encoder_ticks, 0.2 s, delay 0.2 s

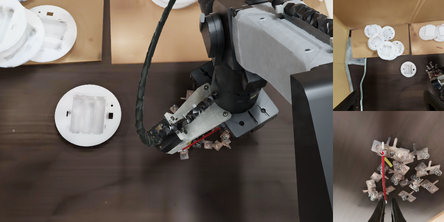R joints 13 99 54 -45 0 -109, 269 -90 17, -1 0 -100, 85 53 -1, 12. L joints 12 77 99 -83 5 12, 279 197 324, 50 2 -87, 0 -100 -3, 93. Camera -1 -1 712, 38 -1 -93, 0 -100 1
2193,3175,2663,1532,2048,806,12,2189,2919,3172,1107,2105,2183,93

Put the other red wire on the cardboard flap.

2193,3177,2662,1535,2048,806,9,2189,2919,3172,1107,2105,2183,93
